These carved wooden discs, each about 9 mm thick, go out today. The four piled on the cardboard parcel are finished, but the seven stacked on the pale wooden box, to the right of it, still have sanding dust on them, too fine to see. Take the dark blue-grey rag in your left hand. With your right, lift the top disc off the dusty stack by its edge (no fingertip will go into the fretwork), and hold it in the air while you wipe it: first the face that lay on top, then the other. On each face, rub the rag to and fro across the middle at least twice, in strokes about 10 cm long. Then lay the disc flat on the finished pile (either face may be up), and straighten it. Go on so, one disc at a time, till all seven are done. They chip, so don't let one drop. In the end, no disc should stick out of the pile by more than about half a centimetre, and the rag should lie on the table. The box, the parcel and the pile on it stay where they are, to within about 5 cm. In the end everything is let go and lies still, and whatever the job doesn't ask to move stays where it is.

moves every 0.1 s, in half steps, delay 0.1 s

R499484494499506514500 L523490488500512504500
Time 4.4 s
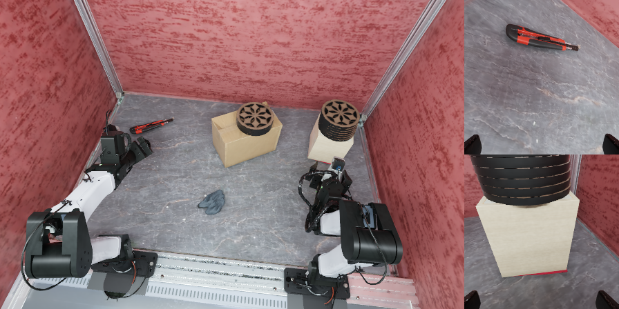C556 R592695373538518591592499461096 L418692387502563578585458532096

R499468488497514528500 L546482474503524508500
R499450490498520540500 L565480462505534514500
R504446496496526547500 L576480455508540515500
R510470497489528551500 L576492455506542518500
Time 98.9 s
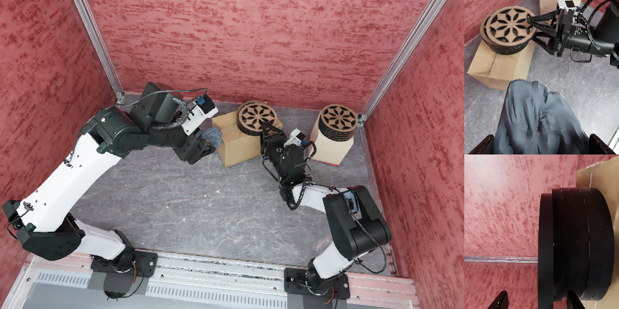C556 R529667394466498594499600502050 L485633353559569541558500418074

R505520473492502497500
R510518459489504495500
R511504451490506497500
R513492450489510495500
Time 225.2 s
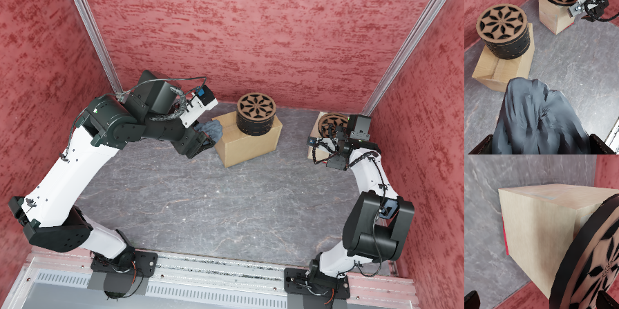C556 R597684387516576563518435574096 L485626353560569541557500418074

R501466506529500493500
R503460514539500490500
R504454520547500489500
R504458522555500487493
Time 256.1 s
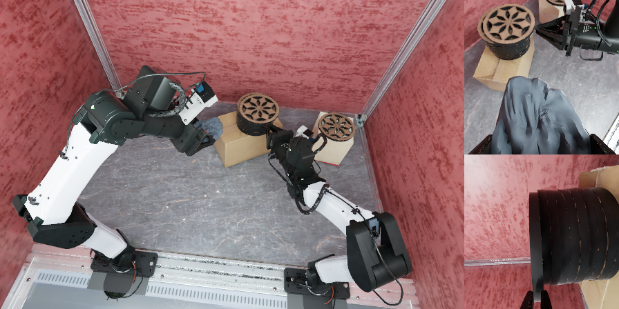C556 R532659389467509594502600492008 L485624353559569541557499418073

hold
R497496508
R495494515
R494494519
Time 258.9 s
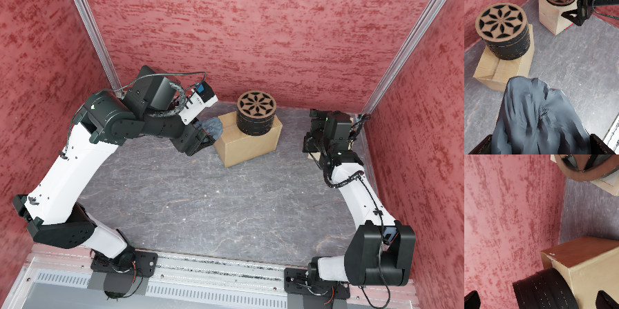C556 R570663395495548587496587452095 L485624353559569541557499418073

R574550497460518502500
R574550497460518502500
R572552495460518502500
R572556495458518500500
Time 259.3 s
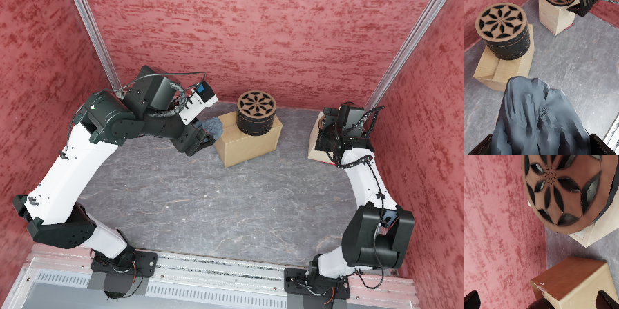C556 R583667398504562578490578439095 L485624353559569541557499418073

R572558493458518500500
R549548487468514499500
R543548484470514499500
R536546482472514499500
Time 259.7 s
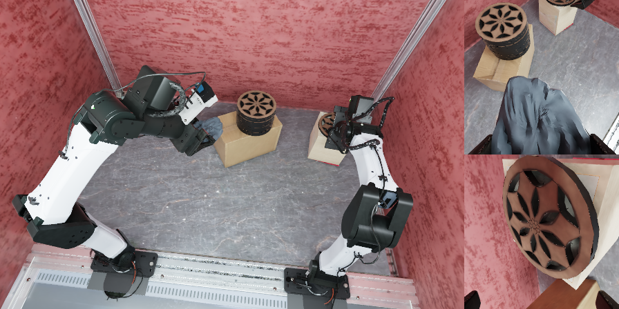C556 R593673399508573568484568429095 L485624353559569541557499418073

R539542490474514499500
R535540487478512498500
R521540484484510498500
R510536483492506497500
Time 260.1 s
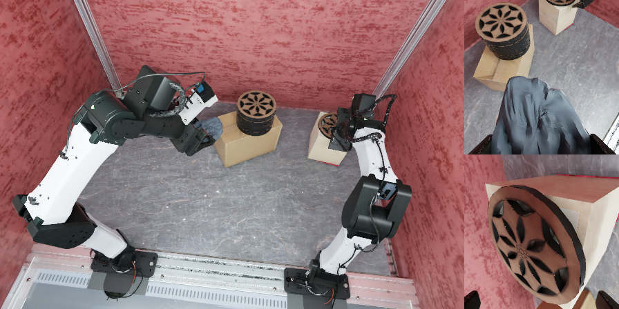C556 R598677400511578561481562424095 L485624353559569541557499418073

R507534487496504496500
R505540487498504496500
R505534489500504496500
R505528493504504496500
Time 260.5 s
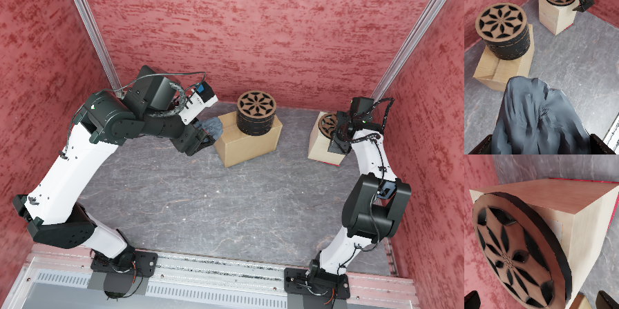C556 R597682399511579560481561423095 L485624353559569541557499418073

R505520493505504493500
R505512493503504494500
R505504493504504496500
R505496493504504496500
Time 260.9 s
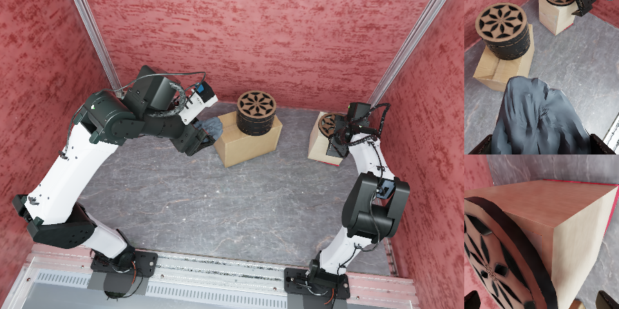C556 R598685399512578561481562424095 L485624353559569541557499418073

R505498491502504496500
R503500490
R503500488
R503498488
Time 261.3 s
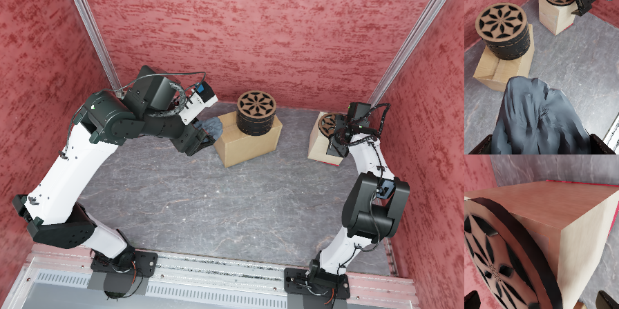C556 R598685399513578561481563424095 L485624353559569541557499418073

R501496492
R500494498
hold
hold
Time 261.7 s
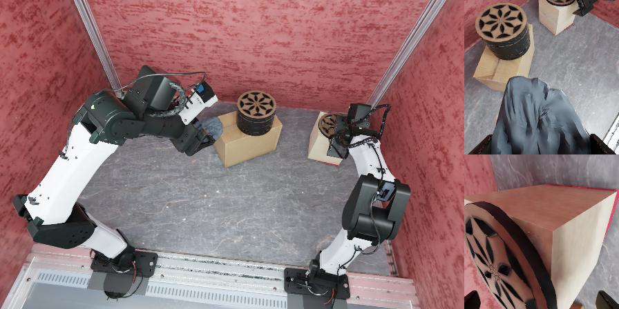C556 R599684398514577562481563425095 L485624353559569541557499418073

hold
hold
R497528492496502502500
R494554484492502503500
R494562478486502505500
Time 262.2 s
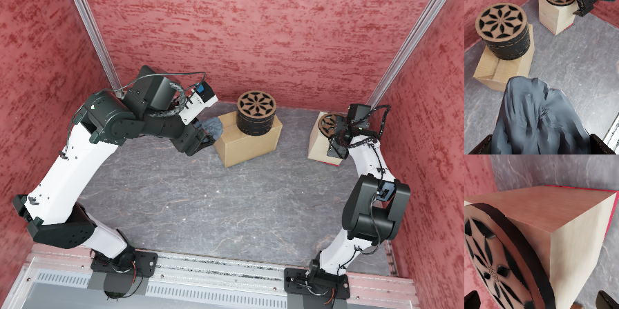C556 R599687397514578560481562424095 L485624353559569541557499418073

R494548478486500505500
R491534467488500505500
R485534453488500503500
R482534437486500505500
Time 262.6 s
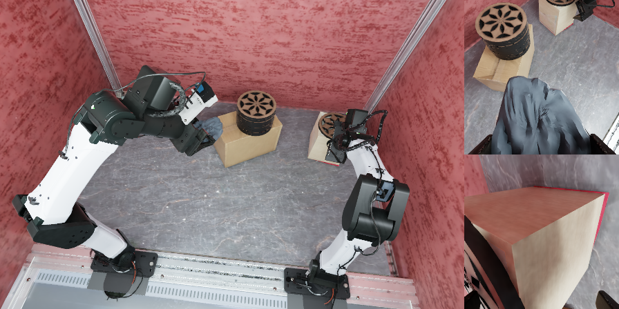C556 R598689395515578561481563425096 L485624353559569541557499418073

R481532429484500506500
R487512453490500503500
R492492479498500502500
R495482492508500499500
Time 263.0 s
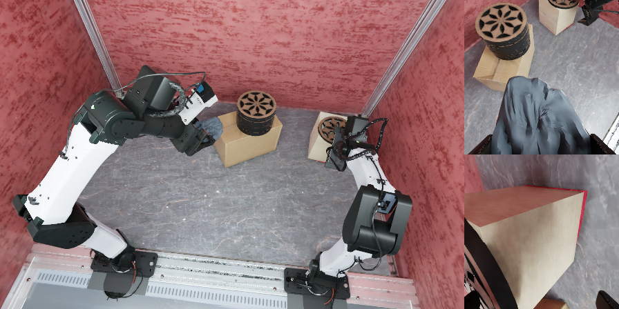C556 R597689389515578561481563424096 L485624353559569541557499418073

R498476496516500496500
R498470498524500496500
R501464506529500493500
R503460514539500490500
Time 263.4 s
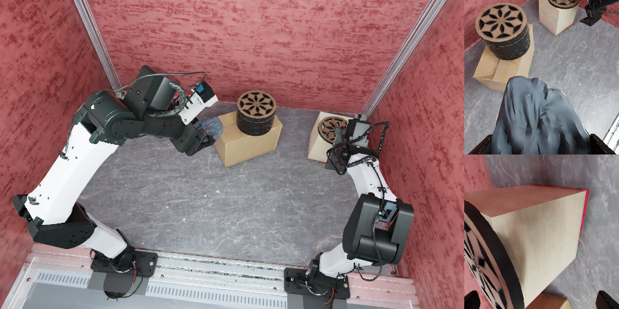C556 R596686387516572567482569430096 L485624353559569541557499418073

R504456518547500489500
R506456520555500487493
R506452524559500486493
R505454528563500484488
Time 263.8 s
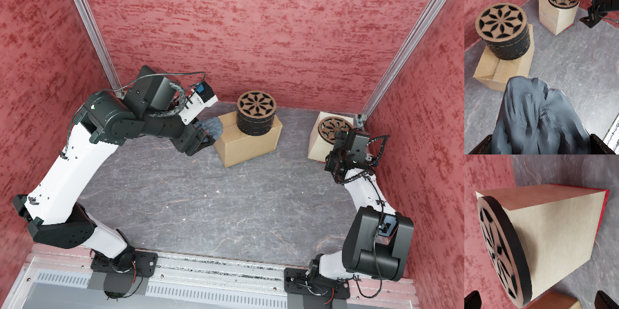C556 R596684386519557580486582445090 L485624353559569541557499418073

R505452530567500484492
R505452530571500483488
R507450527573500483492
R507456527573500483488
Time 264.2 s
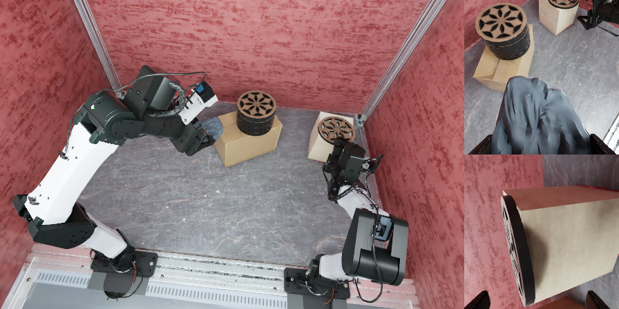C556 R596684387523533592492594468075 L485624353559569541557499418073

R506458525573500483492
R504456524557500486483
R504452520545500490487
R502450516533500493493
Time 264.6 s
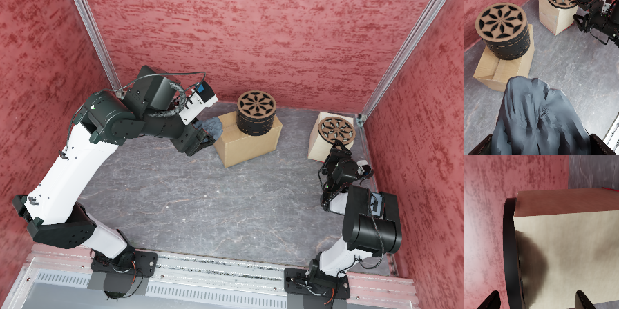C556 R597685390525511596497599489055 L485624353559569541557499418073

R501472514522498494500
R499498514512498497500
R499508514506498499500
R499506512
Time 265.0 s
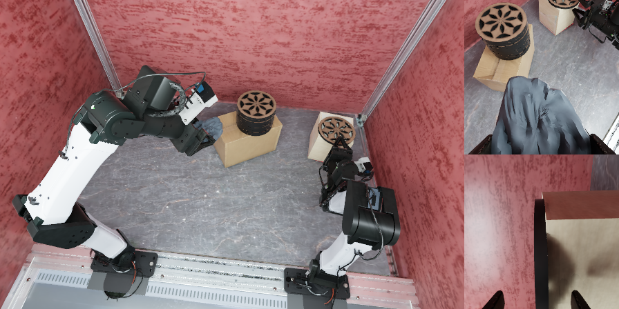C556 R598683391525504597499600496055 L485624353559569541557499418073

R499498510
R499496510506498499500
R499498510
R499498510
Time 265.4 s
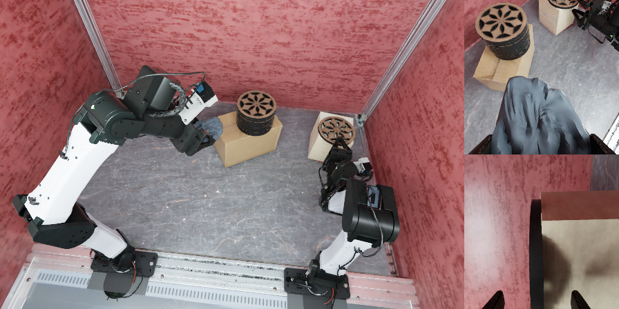C556 R598683391525503597499600497055 L485624353559569541557499418073

R499500510
R497498508
R499494508
R497490506
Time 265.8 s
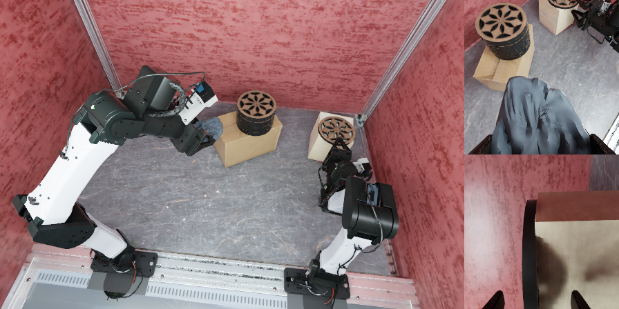C556 R598684392525503597499600498055 L485624353559569541557499418073

R496492504
hold
R496502500
R496504500
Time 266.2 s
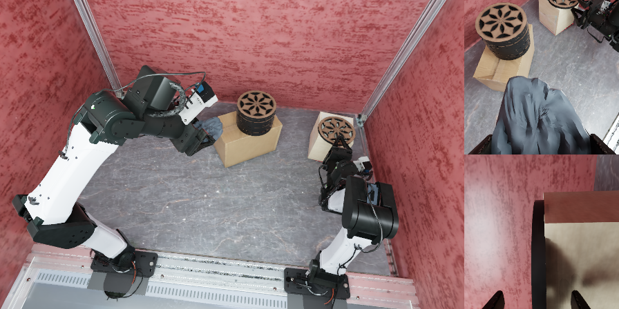C556 R598683392525501597499600499055 L485624353559569541557499418073

hold
R498502500498500500460
R500502500498500500460
R502504500498500500464
R502502500498500500484
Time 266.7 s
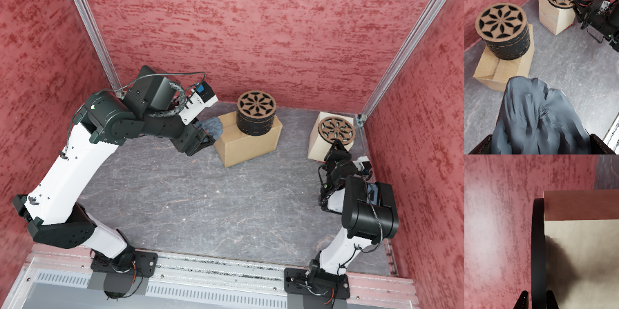C556 R598683392525501597499600499009 L485624353559569541557499418073

R502502500498500500492
R502502500500500500492
R502502500500500500492
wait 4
R483478492 L498492500
R466454483 L498486500
R458438478 L496482498
R447432469502494498492 L496490496
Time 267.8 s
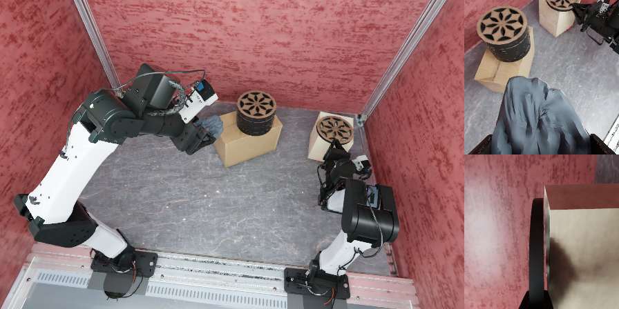C556 R593677392522500598499600500009 L485621353560568542557499418073

R446448461498492500492 L493500495
R448470459492490501492 L495506494
R442476457492484501492 L496506496
R438476458492482501492 L498504498
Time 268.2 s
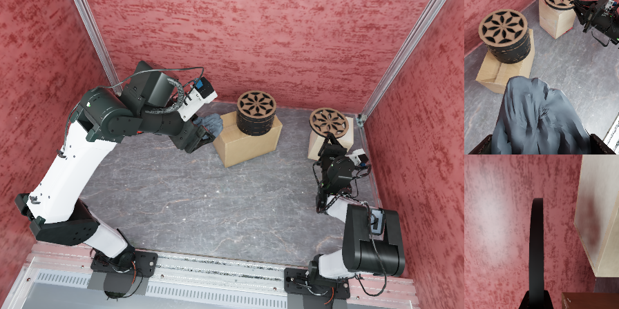C556 R584667387515498599499600502009 L485621353560568541557499418073

R432478458492478501492 L498504498
R428480459492476499492 L498504498
R428482459494476499492 L498502498
R428486459492476499492
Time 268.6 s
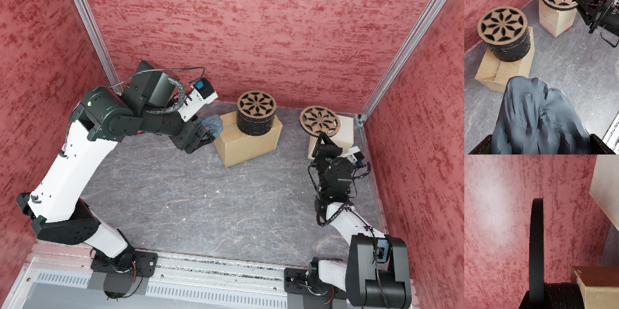C556 R573660382503498600499600502009 L485621353559569541557499418073

R426486459494474499492
R428484459494474499492
R428480459496476498492
R428476459496476498492
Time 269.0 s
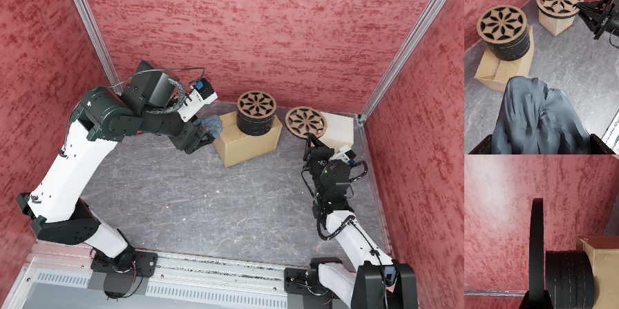C556 R561656376489499599499600501009 L485622353559570540557499418073

R428470461498476498492
R430462463500476500492
R430454463502478500492
R430450463504478500492
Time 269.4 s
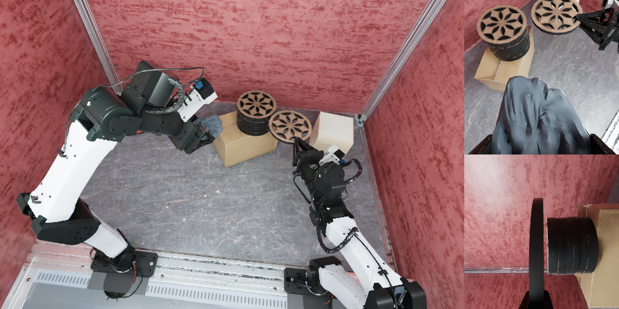C556 R548653370474501597499600498009 L485621353560570540557499418073

R432452462504478500492
R434452462504478500492
R436454462504480500492
R434452460504480500492
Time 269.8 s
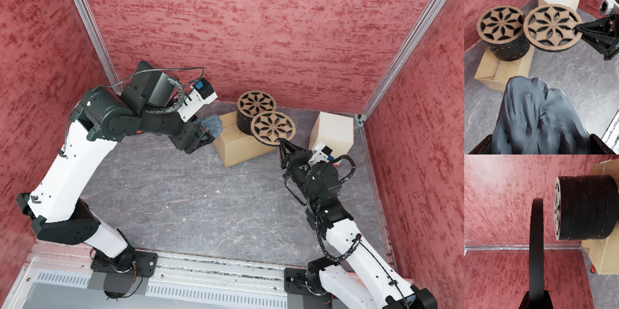C556 R535648364460501591500600498009 L485621353560570540557499418073

R461460472504488500492
R469462475504492502492
R474464478504494502492
R470462477506492501492
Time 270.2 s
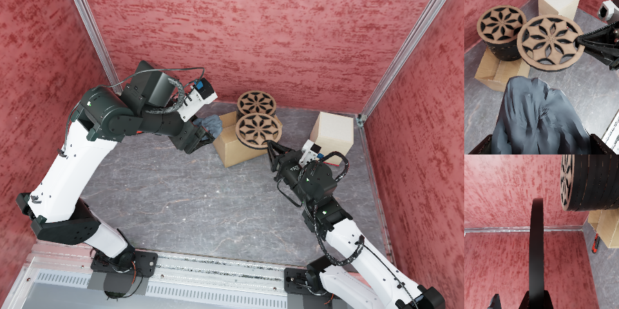C556 R527645360451503587500600497009 L485621353559570540557499418073

R480462482506494501492
R489466487506498501492
R489470489506498501492
R485470487506498501492
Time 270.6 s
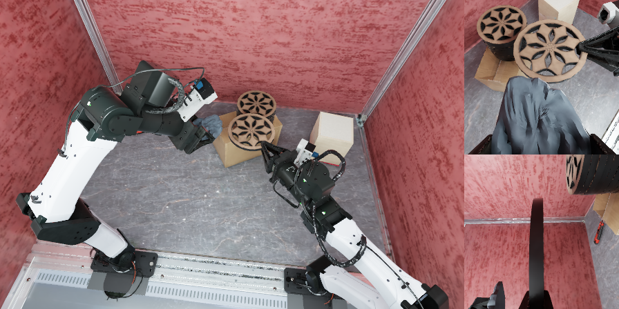C556 R522642358446502584500600498009 L485621353559570540557499418073

R487472489506498501492
R491472491
R493472493506500501492
R493472493
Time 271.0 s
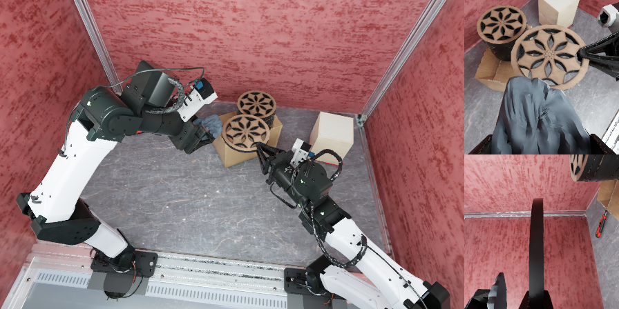C556 R519641356443502582500600498009 L485621353559570540557499418073

R493472493506500501492
R497476494
R504478498506502501492
R508478499506504501492
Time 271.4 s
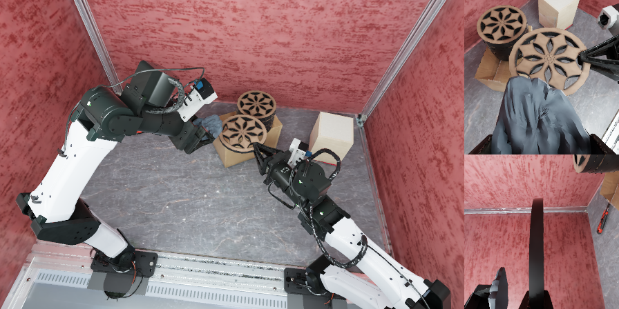C556 R517640355442502581500600498009 L485621353559570540557499418073

R506478499506504501492
R506478499506504501492
R508478499506504501492
R506480499506504501492
R506486497
R504490498
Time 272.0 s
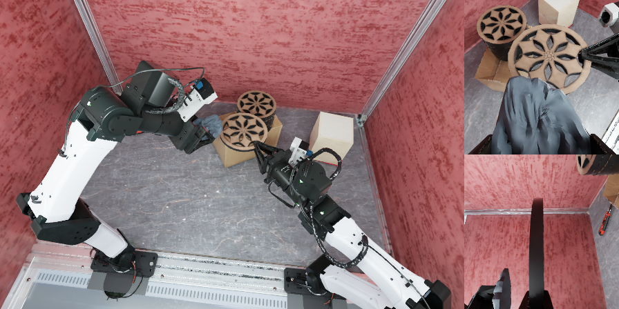C556 R518639355443501582500600499009 L485621353559570540557499418073

R504492498
R502492498
R500496498
hold
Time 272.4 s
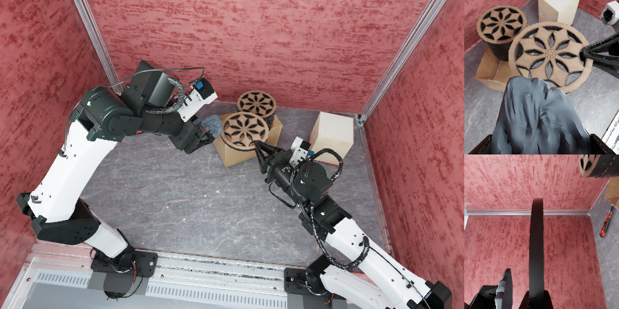C556 R518638355444500583500600500009 L485621353559570540557499418073

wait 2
L519518512
L539536526
L547546532
L556550541
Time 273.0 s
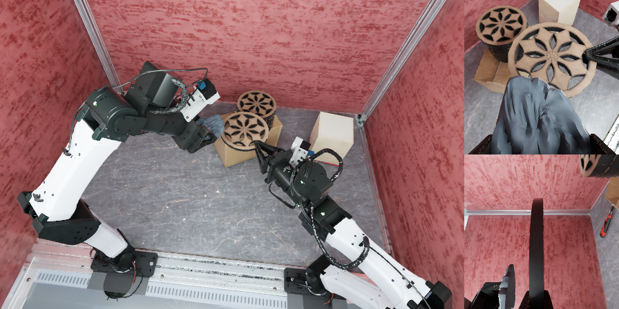C556 R518638355444500583500600500009 L487626355559570540557499418073

L565544544
L569542546
L571548547
L571550547
